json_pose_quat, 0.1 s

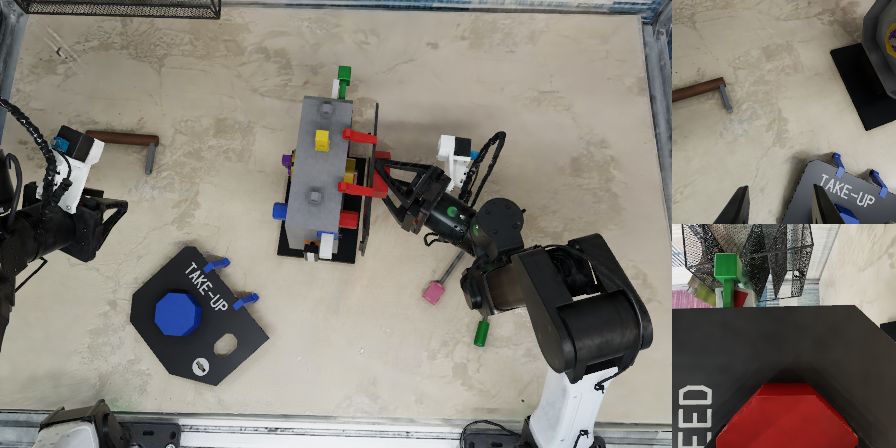R 383 -75 134, 54 84 1, 1 1 -100, 62. L 301 286 212, 56 -35 -75, -41 -90 12, 33. Camera 33 -11 1002, 30 0 -95, 3 -100 1
{"right": {"position": [0.383, -0.075, 0.134], "rotation": [0.682, -0.675, 0.197, -0.199], "gripper": 0.062}, "left": {"position": [0.301, 0.286, 0.212], "rotation": [0.130, 0.919, -0.175, 0.327], "gripper": 0.033}}

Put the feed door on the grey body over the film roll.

{"right": {"position": [0.383, -0.076, 0.131], "rotation": [0.678, -0.678, 0.204, -0.195], "gripper": 0.022}}
